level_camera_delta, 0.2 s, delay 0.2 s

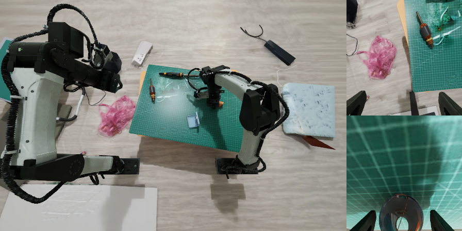R 250 688 317, 33 94 -10, 27 0 96, 69. L -259 435 289, 11 93 36, 96 0 -29, 94. Camera 998, 0 95 32, 100 0 0

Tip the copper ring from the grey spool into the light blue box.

R500500500499500500484 L500500500500500500501
